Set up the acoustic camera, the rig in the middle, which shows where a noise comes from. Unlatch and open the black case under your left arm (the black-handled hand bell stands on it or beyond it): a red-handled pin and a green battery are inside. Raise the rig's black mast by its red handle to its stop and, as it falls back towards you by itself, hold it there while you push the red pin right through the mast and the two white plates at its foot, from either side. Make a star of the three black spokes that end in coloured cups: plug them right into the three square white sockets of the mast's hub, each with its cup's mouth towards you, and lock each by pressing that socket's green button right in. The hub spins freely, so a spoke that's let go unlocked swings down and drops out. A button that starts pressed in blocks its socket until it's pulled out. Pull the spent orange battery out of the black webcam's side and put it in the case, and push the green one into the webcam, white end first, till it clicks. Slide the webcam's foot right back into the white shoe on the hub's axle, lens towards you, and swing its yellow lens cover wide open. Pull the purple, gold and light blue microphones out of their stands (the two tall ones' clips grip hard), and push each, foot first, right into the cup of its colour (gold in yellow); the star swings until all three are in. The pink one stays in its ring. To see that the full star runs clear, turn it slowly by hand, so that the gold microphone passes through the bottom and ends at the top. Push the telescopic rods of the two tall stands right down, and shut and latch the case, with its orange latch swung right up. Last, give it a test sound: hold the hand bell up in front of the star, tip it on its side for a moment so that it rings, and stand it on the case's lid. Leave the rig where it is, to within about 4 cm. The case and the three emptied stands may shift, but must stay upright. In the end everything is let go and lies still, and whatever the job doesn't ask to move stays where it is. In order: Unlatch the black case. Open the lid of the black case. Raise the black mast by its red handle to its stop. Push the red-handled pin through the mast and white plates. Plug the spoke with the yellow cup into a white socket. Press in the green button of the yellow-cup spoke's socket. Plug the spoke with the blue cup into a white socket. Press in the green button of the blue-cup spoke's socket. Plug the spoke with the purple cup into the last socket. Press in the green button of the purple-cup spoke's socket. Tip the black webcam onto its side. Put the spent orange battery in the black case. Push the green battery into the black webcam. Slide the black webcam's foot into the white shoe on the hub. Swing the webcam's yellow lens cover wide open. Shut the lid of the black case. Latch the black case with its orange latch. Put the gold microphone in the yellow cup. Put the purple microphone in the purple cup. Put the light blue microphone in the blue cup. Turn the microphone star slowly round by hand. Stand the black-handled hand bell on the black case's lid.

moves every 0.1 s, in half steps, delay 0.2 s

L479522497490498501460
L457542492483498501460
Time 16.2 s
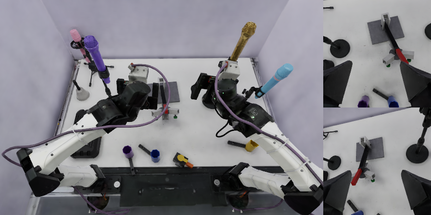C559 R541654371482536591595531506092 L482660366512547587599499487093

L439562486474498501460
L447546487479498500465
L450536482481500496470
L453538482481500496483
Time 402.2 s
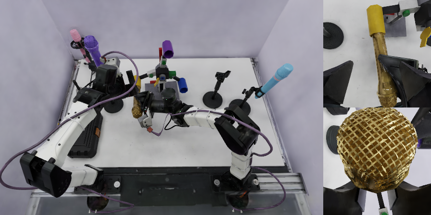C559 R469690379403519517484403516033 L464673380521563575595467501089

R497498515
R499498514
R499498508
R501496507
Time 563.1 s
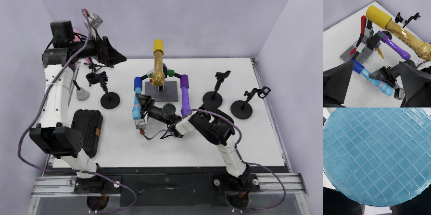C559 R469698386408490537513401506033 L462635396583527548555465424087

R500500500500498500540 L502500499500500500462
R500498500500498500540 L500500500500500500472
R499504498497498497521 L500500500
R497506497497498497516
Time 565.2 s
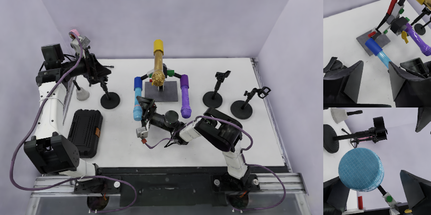C559 R472695373407492537511401507088 L442656393567534566574466442050

R517478452504504505500 L442512499518480519500
R520480452503504503500 L440516503518478519500
R522484442 L427532504517474520500
R517482452 L439520502514478517500
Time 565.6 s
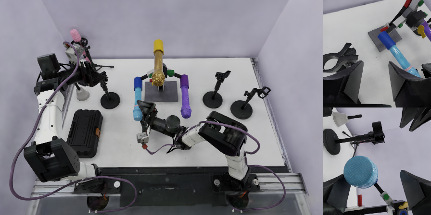C559 R473693366407492537511401507088 L434663392558536573581470450050

R513488468 L438516510517478520500
R512500487 L438514516520478520500
R512508492 L428528517518474521500
R511508491 L439516515515478518500
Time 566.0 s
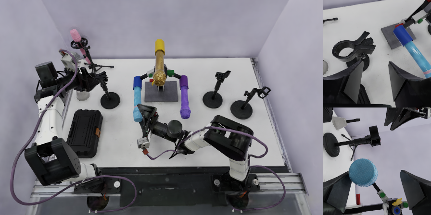C559 R473689361407491537512401506088 L425671393547538579588475460050

R509506489 L437512519517476520500
R508504491 L434516521517476520500
R504496492 L423532523514472520500
R502490496 L435524519511476517500
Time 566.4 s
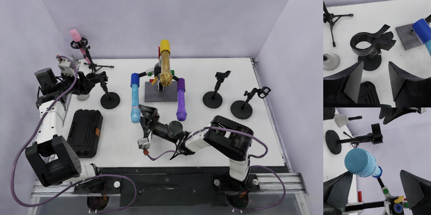C559 R475692361408493538510401507088 L417678395536539585593481469050

R502490499 L433526523511476517500
R500492500 L431532524511474517500
L420544526510470518500
L432534521510474515500
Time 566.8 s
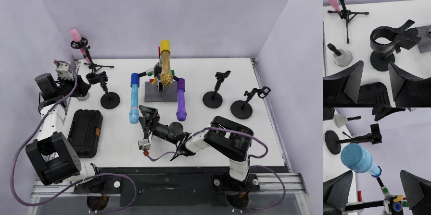C559 R475690360408491538512401505088 L409684396524538589597487480050

L430530525510476515500
L431528530511476517500
L426532534511476517500
L437530527509478514500
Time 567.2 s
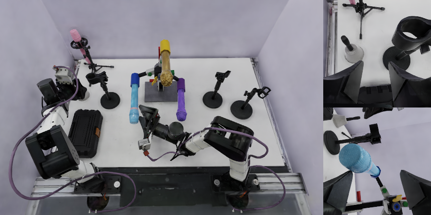C559 R475690360408490538512401505088 L400693399512539591599492490050

L445522528509484511500
L452508527511486509500
L456506529511490509500
L462504527509490508500
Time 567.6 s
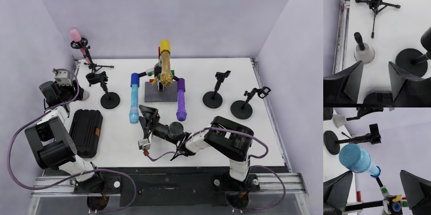C559 R475690360408490538512401505088 L393701402504539592600495498050

L467496526509492508500
L468488524509494508500
L470484523511494509500
L470482523511494509500
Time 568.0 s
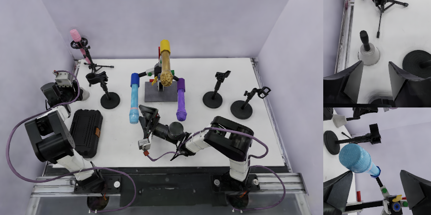C559 R475690360408490538512401505088 L390706404501540592600495501050

L469478526512494508500
L469478526512494508500
L472474523511494507500
L474468522511496507500
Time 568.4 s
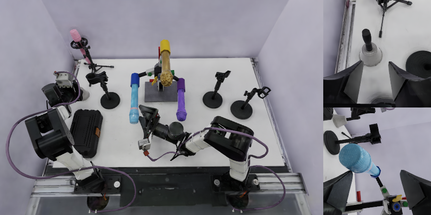C559 R475690360408490538512401505088 L389709406500540592600496502050

L477462519511496507500
L479460518512496508500
L480464517511496507500
L482466515511496507500
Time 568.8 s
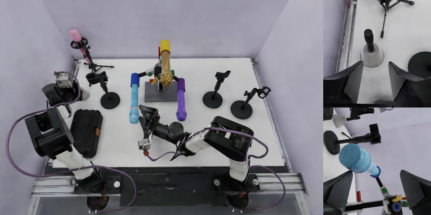C559 R475690360408490538512401505088 L388709406499539592600496502050

L483468514508498506500
L486478509507498505500
L493490504
hold
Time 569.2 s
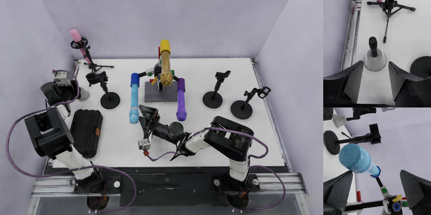C559 R475690360408490538512401505088 L386705408497535594600499503050

L502504499
L503504497
L503504497
L503504497
L503504497
L503504497
L503504497
L503504497
L503504497
R500510503502500499500 L503504497
R501522507505502496500 L503504497
R500530516506502492500 L503504497
R498538523508504488500 L503504497
R491528536513504484500 L503504497
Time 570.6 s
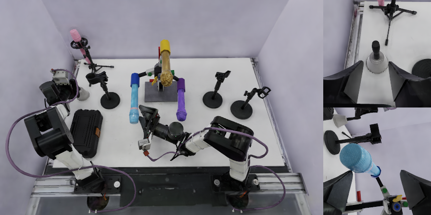C559 R475692361408492538511401505088 L385704409497534594600499504050

R486514551517506483500 L503504497
R482506562519506482500 L502504499
R480510564518506477500
R485520544512502480500
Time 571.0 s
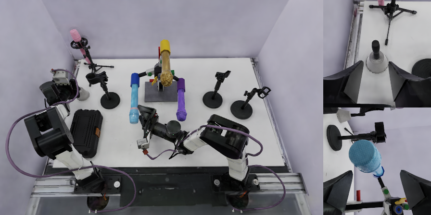C559 R473693366408495540505400498088 L385705408497535594600499504050

R485526539509502479500
R487528534507502481500
R486526536507502481500
R490522532506502485500
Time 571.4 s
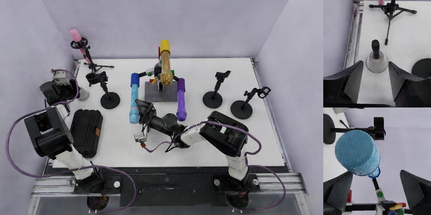C559 R471693372409499541497400492088 L385705408497535594600499504050

R488520526504502489500
R487520522502500490500
R483520520502500493500
R483518520
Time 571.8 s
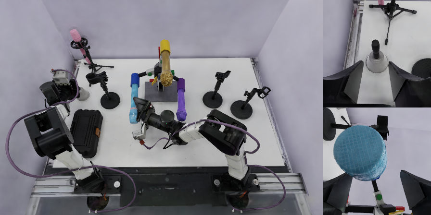C559 R469694375409502542493401490088 L385705408497535594600499504050

R483516520
R487516516
R493514514
R498514510
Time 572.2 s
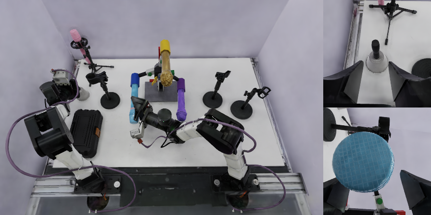C559 R467694376409503542492401489088 L385705408497535594600499504050

R498512510
R498512510
R498512510
R499510508
R501508507
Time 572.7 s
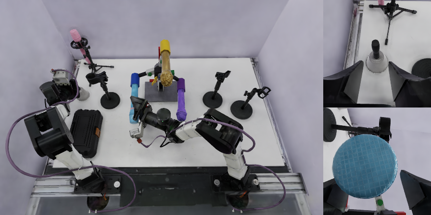C559 R466695377409504542491401489088 L385705408497535594600499504050

R501500504
hold
hold
hold
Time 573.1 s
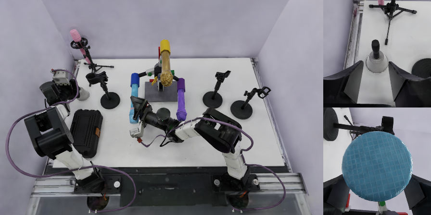C559 R466696378409504542490401489088 L385705408497535594600499504050

hold
R502500499500500500460
R502500499500500500460
R502500499499500498460
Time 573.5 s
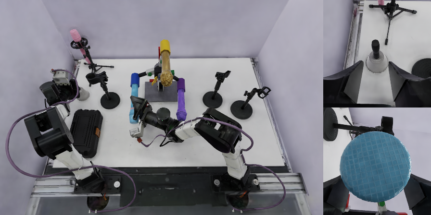C559 R466696378409504542490401489079 L385705408497535594600499504050

R502500499500500500460
R502500499500500500460
R502498499500500500467
R502498499500500500468
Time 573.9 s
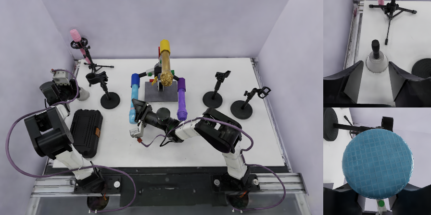C559 R466696378409505542490401489033 L385705408497535594600499504050

R502498499500500500468
R502490499490500501490
R502484499482500500490
R503478500473500499490
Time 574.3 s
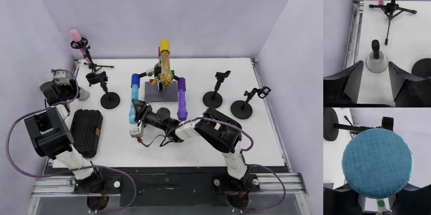C559 R466696378409505542490401489033 L385705408497535594600499504050

R500468500467500501490
R498468507470500502490
R498470513474498503490
R500480521481498503490
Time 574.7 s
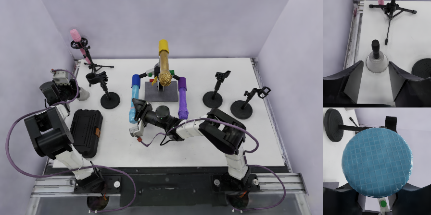C559 R467695378409511541488401500033 L385705408497535594600499504050

R499488524487498503490
R500490521491500502490
R497490518494500502490
R498496513
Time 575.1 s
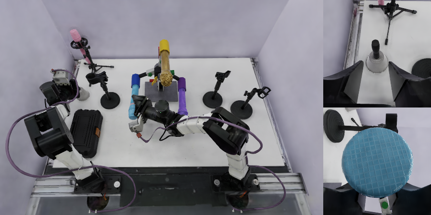C559 R467693381409514540488401506033 L385705408497535594600499504050

R501500510
R505510506
R511518504498500504490
R513526502
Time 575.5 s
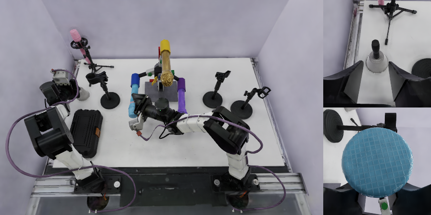C559 R466693382409514539488401506033 L385705408497535594600499504050

R517532501
R516534500498500501490
R516536500501500502490
R514532501506500500490
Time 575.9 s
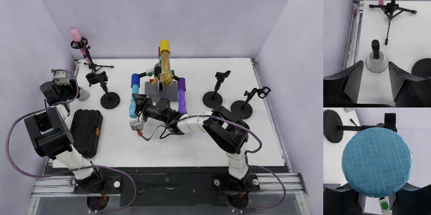C559 R467694382408512538489401506033 L385705408497535594600499504050

R513530500506502500490
R512530498513502500490
R509530498517502501490
R509526498516502500490
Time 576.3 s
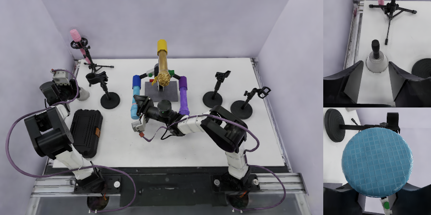C559 R468696382408511538490401503033 L385705408497535594600499504050

R507522499513502500490
R507522499510502497490
R507522499509502495490
R507522499509502495490
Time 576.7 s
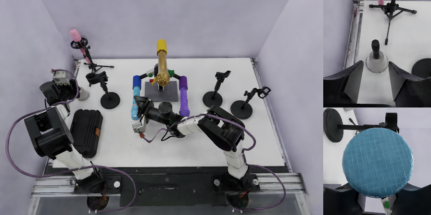C559 R468697382408507538493400501033 L385705408497535594600499504050

R509524498509502495490
R507522499508502494490
R504520499508502494490
R502516499506502492490
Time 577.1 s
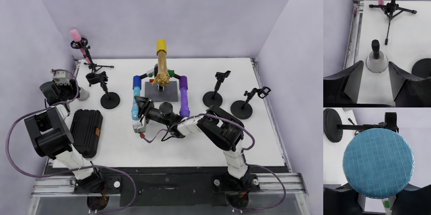C559 R469698382408506538494400500033 L385705408497535594600499504050

R500514500506502492490
R500514500506502492490
R501512502506502492490
R501512502506502492490
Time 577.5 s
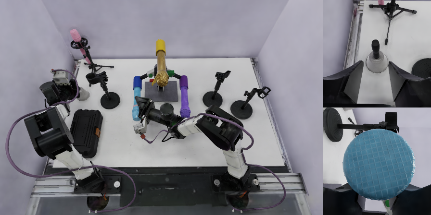C559 R469698382408505538494400499034 L385705408497535594600499504050

R501512502504502492490
R500512500504502492490
R500512500505502493490
R500512500505502493490
R500510503505502493490
R501510504505502493490
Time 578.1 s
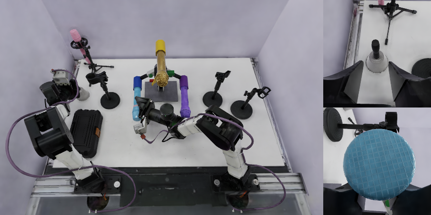C559 R469698381408505538494400499034 L385705408497535594600499504050

R501510504504502492490
R500510503504502492490
R498510501504502492490
R498510501504502492490
R500510503504502492490
R501508510504502492490
R500508516504502492490
R499508514505502493490
R499508511505502493490
R499508511504502492490
R499508511502502493490
R499508511502502493490
R499508511502502493490
R499508511502502493490
R498508510502502493490
R498508510502502493490
R498508510502502493490
R498508510502502493490
R499508511502502493490
R498506510502502493490
R498508510502502493490
R499508511502502493490
R498506507502500496540
R500504503502500499540
R500504503499500498540
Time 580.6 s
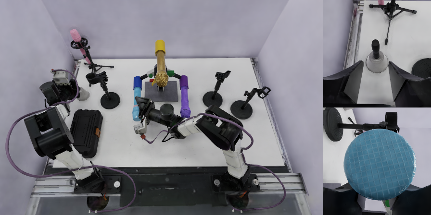C559 R469698382408505539493400498035 L385705408497535594600499504050

R499492498490500506519
R499476498486500512515
R499476498485500513510
R500476494483498514500
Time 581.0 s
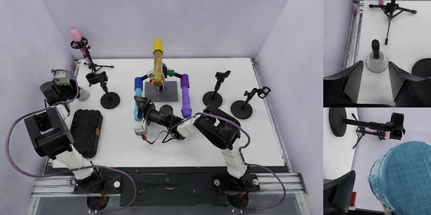C559 R470702382409509540486401491087 L385705408497535594600499504050

R502476490483498514500
R513478478483498514500
R523476465483498514500
R532466454484498519500
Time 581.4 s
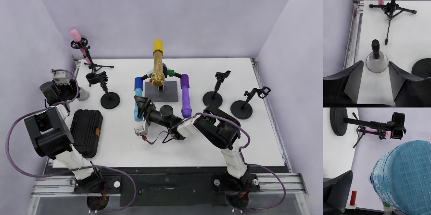C559 R471704382409510540485402491088 L386705408497535594600499504050

R534452450487498522500
R528440440489498525500
R520438428489498525500
R515440422489498525500
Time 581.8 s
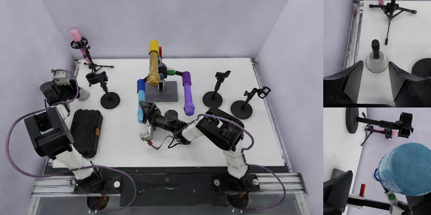C559 R478707376410514541482402494088 L386705408497535594600499504050

R510442428488498526500
R510444444488500526500
R506448466487502524500
R505452472485502523500
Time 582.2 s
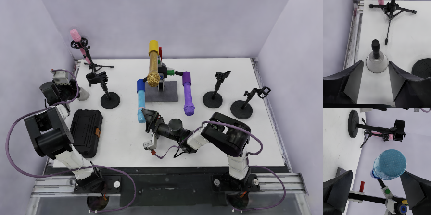C559 R480706364409513539483402492088 L386705408497535594600499504050

R504452473485502523500
R504456471485500523500
R502456472485500523500
R501456476485500523500
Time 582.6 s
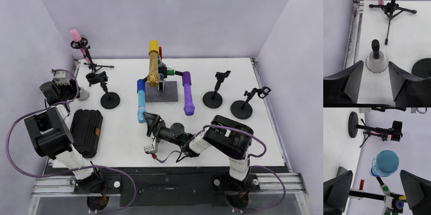C559 R482705361409513540483402492088 L386705408497535594600499504050

R502456477485500523500
R501454476485500523500
R501456476485498523500
R499456483485498523500
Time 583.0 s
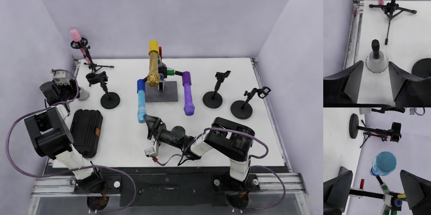C559 R483705358409512540483402492088 L386705408497535594600499504050

R498458488485498523500
R496458493484500521500
R496460493484500521500
R496460493484500521500
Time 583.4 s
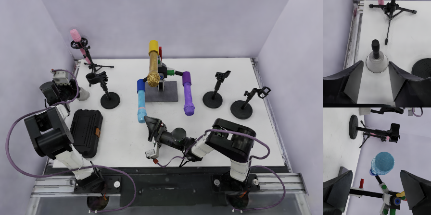C559 R483705357409512540483402491088 L386705408497535594600499504050

R495462491484498521500
R495468494484498519500
R496478495486498514500
R497494497486498509500
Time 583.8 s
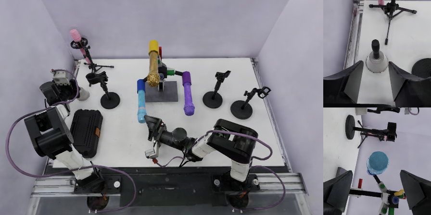C559 R483701356409508540489401492088 L386705408497535594600499504050

R496500498490498506500
R496502498493498504500
hold
hold
